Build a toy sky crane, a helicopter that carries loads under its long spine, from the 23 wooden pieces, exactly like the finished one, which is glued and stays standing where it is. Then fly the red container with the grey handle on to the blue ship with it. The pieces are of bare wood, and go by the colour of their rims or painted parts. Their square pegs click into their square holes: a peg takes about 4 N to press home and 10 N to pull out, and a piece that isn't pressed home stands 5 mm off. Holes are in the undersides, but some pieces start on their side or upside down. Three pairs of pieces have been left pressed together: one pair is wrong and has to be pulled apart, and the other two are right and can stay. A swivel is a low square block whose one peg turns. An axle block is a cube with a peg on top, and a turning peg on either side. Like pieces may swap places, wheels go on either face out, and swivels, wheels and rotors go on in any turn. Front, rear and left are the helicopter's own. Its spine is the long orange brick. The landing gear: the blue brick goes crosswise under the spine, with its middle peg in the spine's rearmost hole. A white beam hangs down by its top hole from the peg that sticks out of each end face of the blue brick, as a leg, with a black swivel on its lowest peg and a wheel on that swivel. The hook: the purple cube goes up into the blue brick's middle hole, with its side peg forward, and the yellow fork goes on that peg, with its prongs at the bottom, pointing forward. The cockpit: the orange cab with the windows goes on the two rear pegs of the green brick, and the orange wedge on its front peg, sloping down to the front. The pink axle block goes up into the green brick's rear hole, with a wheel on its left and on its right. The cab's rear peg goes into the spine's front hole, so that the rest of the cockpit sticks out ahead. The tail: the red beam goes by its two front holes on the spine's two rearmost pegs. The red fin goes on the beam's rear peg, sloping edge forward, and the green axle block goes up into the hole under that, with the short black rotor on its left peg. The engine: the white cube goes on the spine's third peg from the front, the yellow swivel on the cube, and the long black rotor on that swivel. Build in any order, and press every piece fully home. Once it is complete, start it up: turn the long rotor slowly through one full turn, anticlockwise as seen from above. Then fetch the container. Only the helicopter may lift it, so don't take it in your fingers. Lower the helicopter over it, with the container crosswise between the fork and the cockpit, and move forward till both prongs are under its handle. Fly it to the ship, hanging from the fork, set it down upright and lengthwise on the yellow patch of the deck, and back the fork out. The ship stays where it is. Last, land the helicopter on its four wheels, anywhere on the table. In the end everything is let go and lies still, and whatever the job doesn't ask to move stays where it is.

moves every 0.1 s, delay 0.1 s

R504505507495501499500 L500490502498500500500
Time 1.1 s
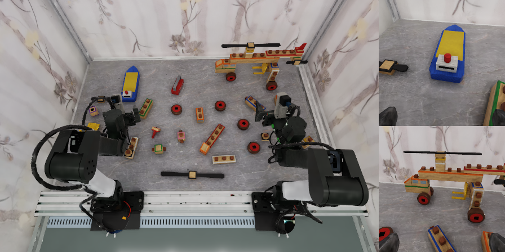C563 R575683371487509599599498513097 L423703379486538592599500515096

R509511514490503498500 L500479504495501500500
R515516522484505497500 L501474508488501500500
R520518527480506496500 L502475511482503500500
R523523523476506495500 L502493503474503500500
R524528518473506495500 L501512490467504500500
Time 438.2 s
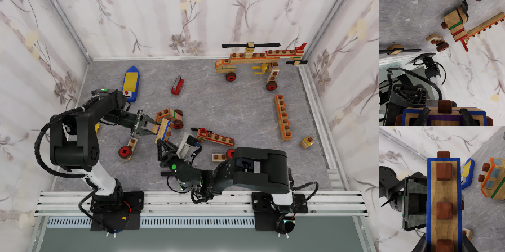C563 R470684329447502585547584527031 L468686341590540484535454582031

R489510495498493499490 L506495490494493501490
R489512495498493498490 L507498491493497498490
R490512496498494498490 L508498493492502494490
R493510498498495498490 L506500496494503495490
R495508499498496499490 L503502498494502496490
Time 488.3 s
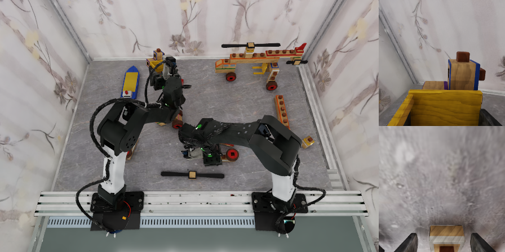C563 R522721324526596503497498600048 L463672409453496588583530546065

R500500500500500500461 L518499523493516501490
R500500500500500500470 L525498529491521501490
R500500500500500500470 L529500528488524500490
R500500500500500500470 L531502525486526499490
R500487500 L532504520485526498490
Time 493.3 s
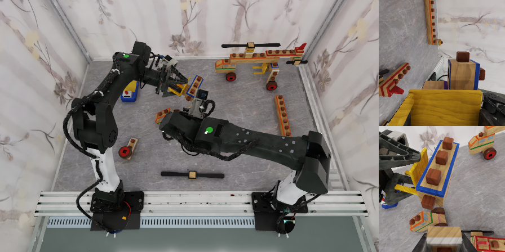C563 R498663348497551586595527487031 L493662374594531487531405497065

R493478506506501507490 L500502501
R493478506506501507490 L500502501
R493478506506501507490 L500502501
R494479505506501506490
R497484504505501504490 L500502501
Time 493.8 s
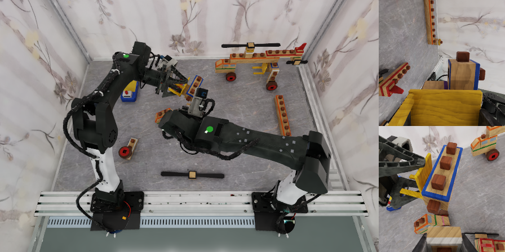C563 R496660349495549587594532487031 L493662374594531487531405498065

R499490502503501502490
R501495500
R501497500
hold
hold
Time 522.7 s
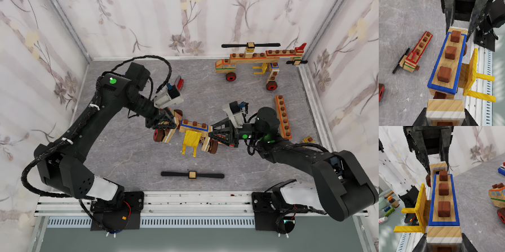C563 R512672332400507506508543590031 L485664335572568487518464408031

L499503502
L498503501
L498503501
L498503501
L498503501
L498503501
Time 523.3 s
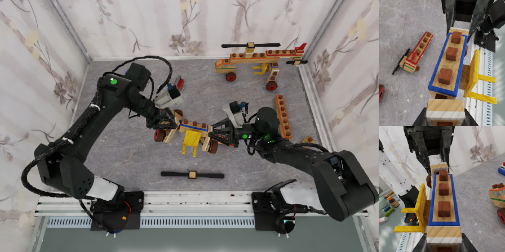C563 R512672332400507506508543590031 L485664335572568487518464409031

L498502501
hold
hold
hold
hold
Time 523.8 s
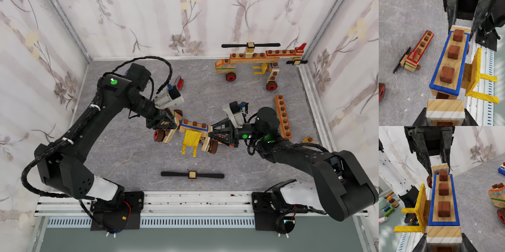C563 R512672332400507506508543590031 L485665335571569488519464408031

hold
L500501500499501500490
L501502501
L501503501
L501504502
L501506502
L501507502
L502508503
L502509503
L503508503
L504507503
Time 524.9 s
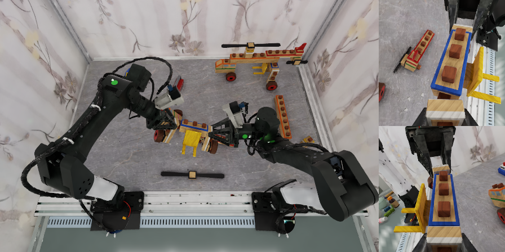C563 R512672332400507506508543590031 L485666335571569488519464408031

L503506503
L503505502
L503505502
L503505501
L503505501
L503505501
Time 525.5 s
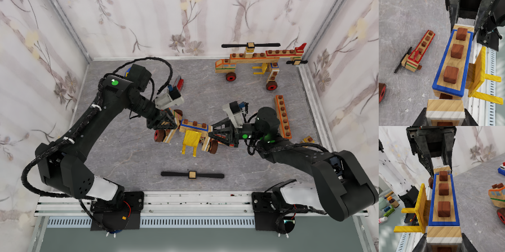C563 R512672332400507506508543590031 L485667336571569488518465408031

L502504501
L502503500
R499498499 L501501499
R499498499
R499498499
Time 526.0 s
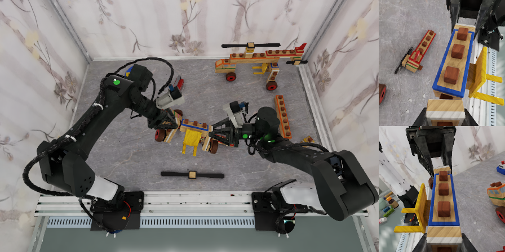C563 R513673333401508507509544589031 L485667336571569487518464408031

R499498499
R499498499
R499498499
R499498499
R499498499
R500498499
R500498499
L501501499499502497490
R500498500 L502501498498503494490
L503500498497504489490
R500498500 L504498498497505485490
R500497500 L505496498496507481490
R500497500 L505495498496508478490
R500497500 L506494498496508476490
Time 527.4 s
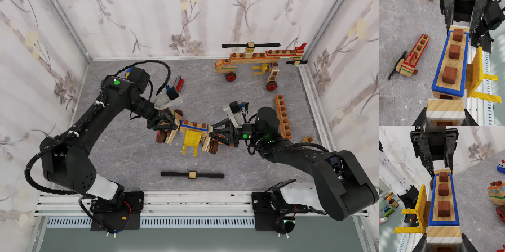C563 R513673333401508507509545589031 L485669336578560482511459409031

R500497500 L507493497497508476490
R498495500503499501490 L510492496499507480490
R496493500503499501490 L513491493500506485490
R496493500503499501490 L512491493500505490490
R495493501503499501490 L511491493500504492490
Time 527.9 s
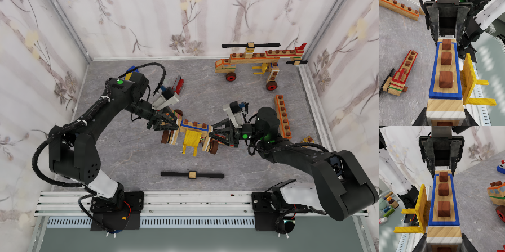C563 R513673332400508506509544589031 L487668336587542474495455411031

R496494502503500501490 L509493495501501496490
R496494502 L509494495502497498490
R496494502 L509494495501501500490
R496494503 L509493497501506502490
R496495504502502501490 L509494500500510498490
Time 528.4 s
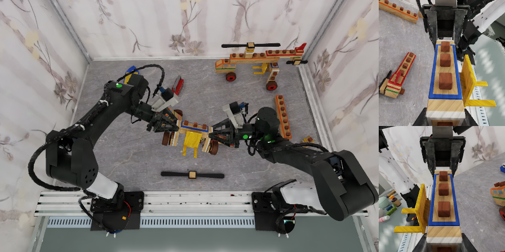C563 R513673332400507504507544590031 L487668335588541475496454411031

R495496504 L508496498499511494490
R495497501 L507497493499506491490
R494496499 L507497490499501489490
R494495499 L507495489501497493490
R495494500503499501490 L508492491503494497490
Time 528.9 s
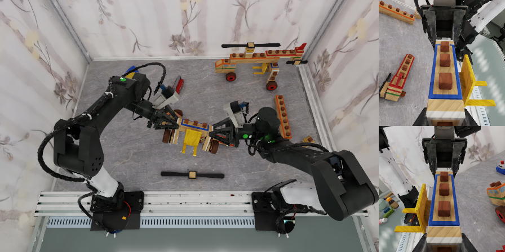C563 R513673332400507507509545589031 L487669336588538471491453412031

R495493501504499501490 L509489494504498502490
R496493503504501501490 L510489498504502505490
R496494505504502501490 L509491501502507503490
R496494505503502501490 L509493501501511500490
R495496504 L508496498500507497490
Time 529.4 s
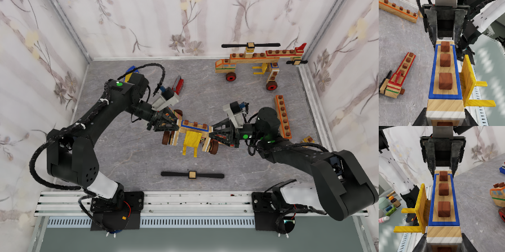C563 R513672332400506506508543590031 L488667335587542474495454411031

R495497501 L507497494500502494490
R496498499 L504498493501500496490
R497498499501499500490 L501497495
R498498500 L500496498501500499490
R499499500 L498496499
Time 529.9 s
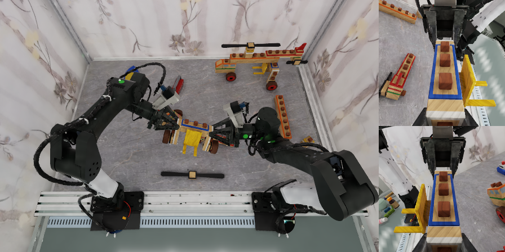C563 R513673332400507507509544589031 L488668336587540473493454411031

R500500500500500500490 L496497501502499500490
R501502500 L493498502502498501490
R502502500 L493498502502498501490
R502502500 L493498502
R502503499 L493498502
R501503499 L494498501
R502503499 L494498501
R502503499 L494499501501498502490
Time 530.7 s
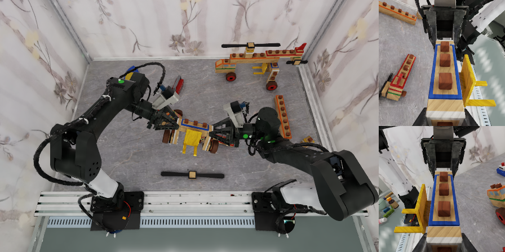C563 R513672333400506507509543590031 L487668336588540473493455411031

R501503499 L495499500
R501504499 L495499500
R501504500 L495500500
R501505500497500498490 L496501501
R501506500497500498490 L496502501
R501506499497500498490 L496501501
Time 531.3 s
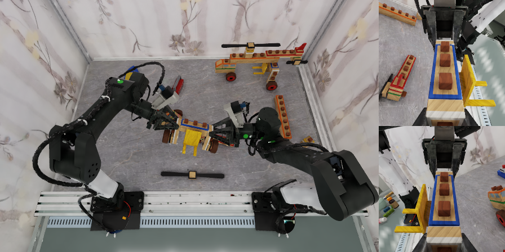C563 R513672332400506506508542591031 L487667336588540473493456411031

R501505499497500498490 L497501501
R501505499497500498490 L497501502
R501504500497500499490 L497500502
R501504500 L498499502
R501504500 L498499502
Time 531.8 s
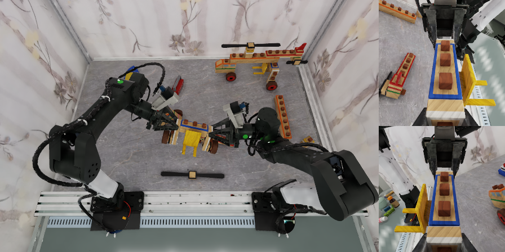C563 R513672332400506505507542590031 L487668335587541473493455411031

R501504500 L498499502
R501504500 L498499502
R501504500 L498499503
R502504500 L498499503
R502504500 L498499503
R501504500 L498499503
R501504500 L498499503
R501502500499500499490 L499500501
R500500500500500500490 L499500500500500500490
L499500500500500500519
L500500501500500500519
L500500501500500500518
L505497499
L507496497500502497500
L506496498500502497500
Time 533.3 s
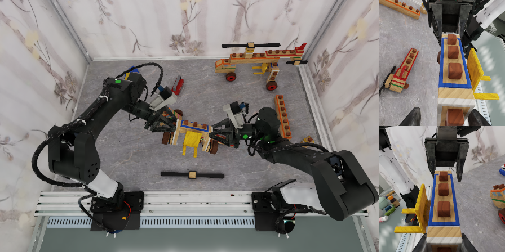C563 R513672332400506505507542590031 L485669336586544475497455411049

L505496499500502497500
L505496499500501497500
L504496500500501497500
L498487505500501497500
L492480510
L497470515501500499493
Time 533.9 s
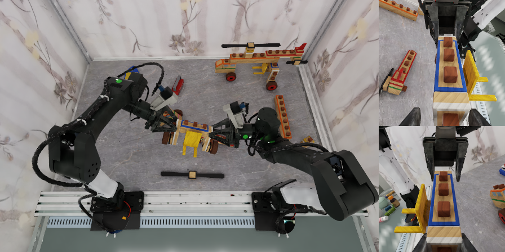C563 R513672332400506505507542590031 L486667336586543473494456410049

L502466516499500501493
L503476510
L506485505500502507500
L508493499503504512500
L512494499508506517500
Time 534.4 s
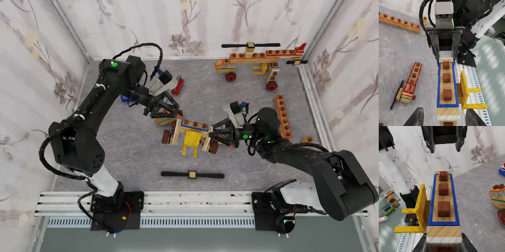C563 R513672332400506505507542590031 L488654341586543474492462408043

L511496500512506521500
L508499502513504523500
L505501504514502523500
L504500506516500523500
L503498507517499523500
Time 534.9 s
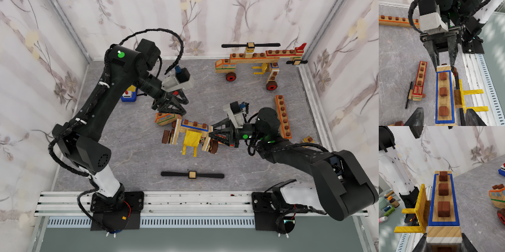C563 R513672332400506505508542590031 L495646339574564478486482403043

L500506503516498525500
L496516498514497527500
L490528494512496529500
L486529493513495529500
L481526494515495528500
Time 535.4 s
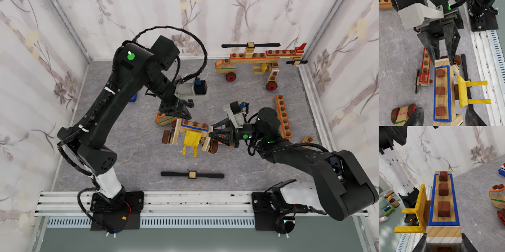C563 R513672332400506506508542590031 L498650333553584486483494402043

L478522494517495527500
R512508505501500496490 L477516497520495526500
R523516510501499492490 L476514499521495525500
R535514507500498492490 L477511503521494522500
R539504498501495495490 L477508506520494520500
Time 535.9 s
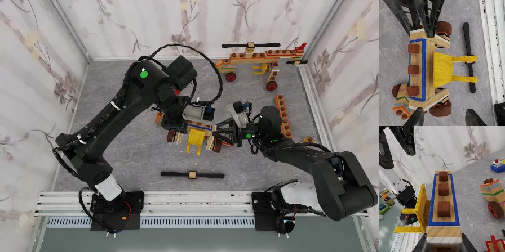C563 R520677336401513511515542589031 L494657326527596501479507402043

R540497489501493498490 L479505509520494517500
R532485485494492502490 L479502509522495517500
R523475483486492505490 L478500508525495517500
R504473485478492504490 L478496508528496516500
R489475489472492502490 L478492510529496515500
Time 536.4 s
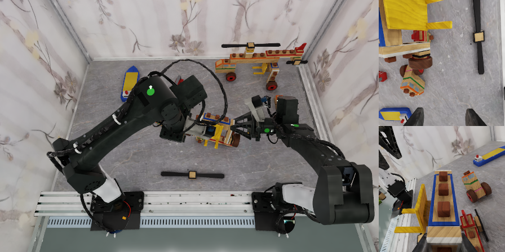C563 R534672340403518513520542589031 L489659322509598520473522406043

R479481494468494500490 L480488514531496513500
R476482500466496497490 L482485516532496512500
R475482506466500494490 L483483516533496511500
R475481509466502493490 L484479516534497509500
R474483508466504492490 L485476516535497507500
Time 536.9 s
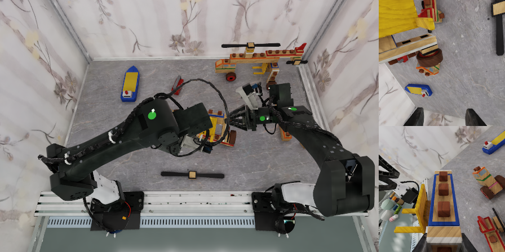C563 R525666342404526504521565573031 L485657320498588547463543417043

R473483507465505492490 L487472516536498505500
R471483507465506491490 L490471515536499503500
R470482506466507491490 L494472514537499501500
R469482505467508491490 L501488513537500500500
R469482503468509491490 L507503512537500498500
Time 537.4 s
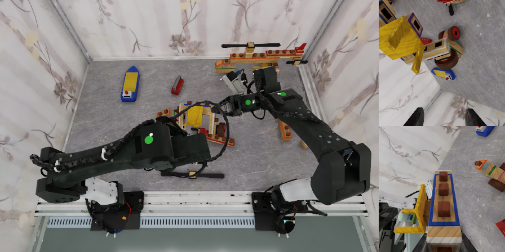C563 R515660347407537501532581549031 L482653319497571570454561435043

R469481501469510492490 L510516509537501496500
R469481500470511492490 L513519507537503492500
R478486498476508494490 L511506508530501489500
R477485498477509494490 L508503506530502486500
R474484498476510494490 L505505503531504484500
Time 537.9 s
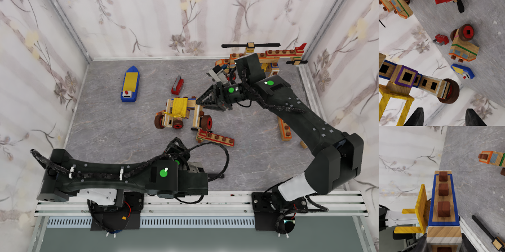C563 R504655349411546500545587519031 L484667318501549587446574460043

R477485497481508495490 L501503502527503488500
R478488494481508495490 L499504500527504487500
R481492493479510493490 L498502499529505484500
R484501491476510491490 L496503508526504486500
R488508489475509489490 L500495520521502487500
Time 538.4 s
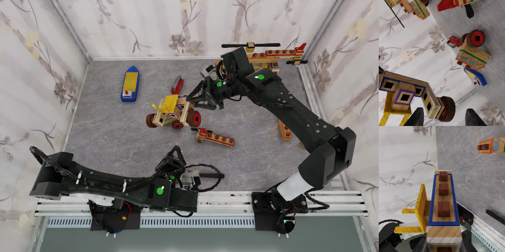C563 R495652348416554499554584491031 L481681316514527595445582485043

R495515487475509488490 L506480519516499486500
R497518486475509486490 L508473515514497487500
R498517484476509486490 L506476509512496491500
R498515482476508486490 L499482507510494494500
R500514481477508486490 L495484507509493495500
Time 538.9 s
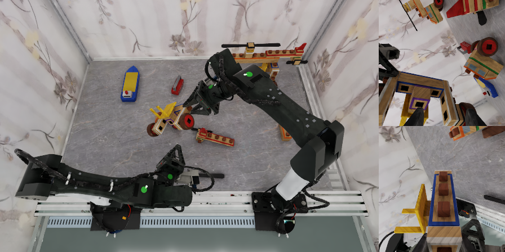C563 R494659345424565494563569465031 L484679319522520596451587493043

R501513481478508486490 L492485507508492495500
R501509483483506489490 L491487507508492495500
R501507484485505490490 L490489506507492495500
R501504485487504491490 L492491504506494497500
R501503486487504492490 L494494502504495498500
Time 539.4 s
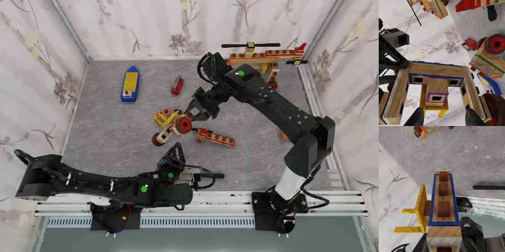C563 R495665341434574487568551446031 L484677320519515597454589496043

R501504485488503492490 L496497501502497498500
R500502487490502495490 L498499501
R500502486490502494490
R500502486490502494490
R499501487491502494490
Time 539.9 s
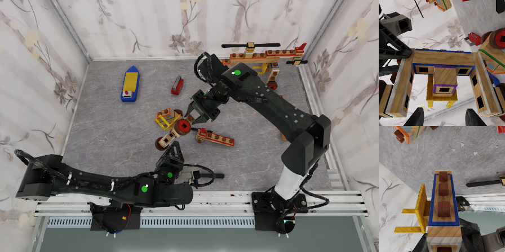C563 R496667339440578484568539438031 L483675321516511598456590497043

R499500488492501496490
R499499490494500498490
R498497490494499499490
R498497491495499499490
R498497491495499500490
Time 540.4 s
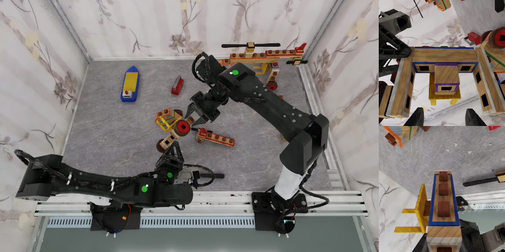C563 R496668338442580482568535436031 L482676321516511598456590497043

R498497492496499500490
R498498493496499500490
R498498495497499501490
R498498496
R499499498
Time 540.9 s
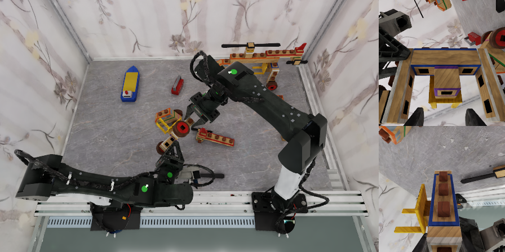C563 R496667337443580480569532435031 L483675321516511598456590497043

hold
hold
hold
hold
hold
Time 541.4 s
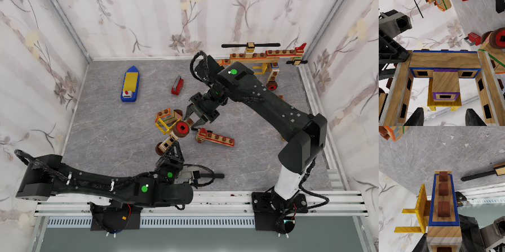C563 R496667336442579478569532435031 L483675321516512598456590497043

L502502509502500500500
L503503517
L502504518503500500500
L505500516502502499500
L508497512502503497500
L508498512501503497500
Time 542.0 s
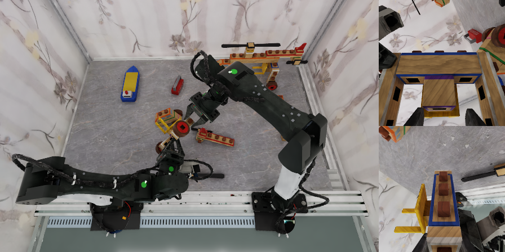C563 R496667337442579479569533435031 L483677327513510599455589497043

L506501507501503499500
L504502506
L503503506
L502504508
L502504508
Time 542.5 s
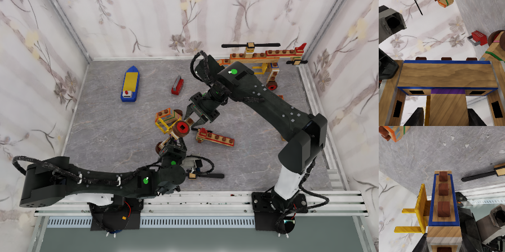C563 R496667337442579479569533435031 L484676331514509599455590498043

L501504506
L501504502
L501504500
L500504499
L499504499
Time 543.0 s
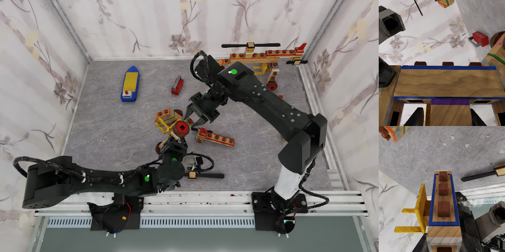C563 R496667337442579479569533435031 L485676333514509599455590498043

L499504499
L499503499
hold
hold
hold
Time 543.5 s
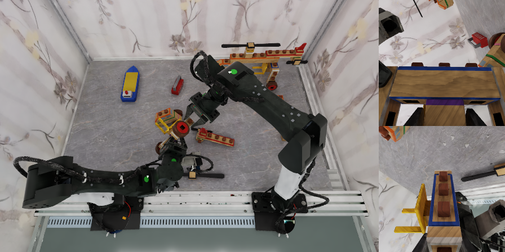C563 R496667337442579479569533435031 L485677333516509598456590499043

hold
hold
L499501500500500500460
L499501500500500501460
L500500500500500501470
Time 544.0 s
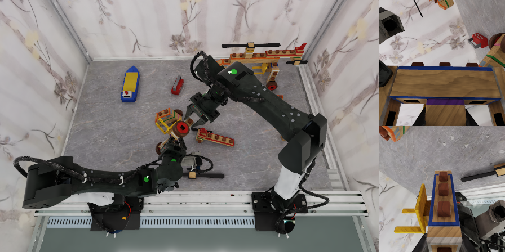C563 R496667336442579479569532435031 L485677333516509598456590499031

L499500501500500501470
L499500501500500501470
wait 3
R500500500500500500519
R500499500500500500519
R500499500500500500518
L501498499
R509498508 L501496499
